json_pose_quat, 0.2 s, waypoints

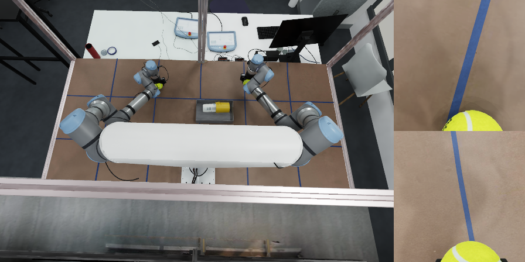R 701 -399 126, -1 -2 -100, -18 -98 2, 68. L 709 365 27, -1 0 -100, 24 -97 0, 87. Camera -176 5 1581, 29 1 -96, 2 -100 0
{"right": {"position": [0.701, -0.399, 0.126], "rotation": [0.010, 0.996, -0.093, -0.002], "gripper": 0.068}, "left": {"position": [0.709, 0.365, 0.027], "rotation": [0.000, -0.992, -0.123, 0.003], "gripper": 0.087}}

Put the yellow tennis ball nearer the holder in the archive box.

{"right": {"position": [0.620, -0.316, 0.139], "rotation": [0.014, 0.998, -0.062, -0.001], "gripper": 0.028}, "left": {"position": [0.708, 0.362, 0.019], "rotation": [-0.001, -0.993, -0.122, 0.004], "gripper": 0.072}}
